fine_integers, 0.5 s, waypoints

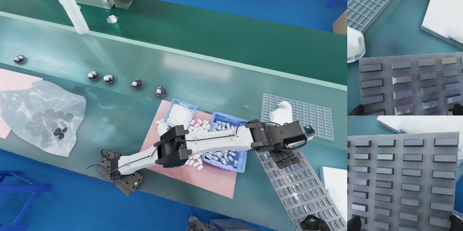R 241 -450 144, 62 -13 -77, -47 -85 -24, 95. L 425 -256 154, 39 -59 -70, -68 -70 22, 95. Camera 63 -7 798, 33 24 -91, 59 -81 0
24058,-44965,14420,-27786,8439,-10363,9460,42528,-25572,15380,23893,-8422,8424,9460

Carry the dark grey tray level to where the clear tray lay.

21416,-45552,12643,-27154,9625,-10897,9414,38965,-30300,14870,22372,-10032,7921,9460
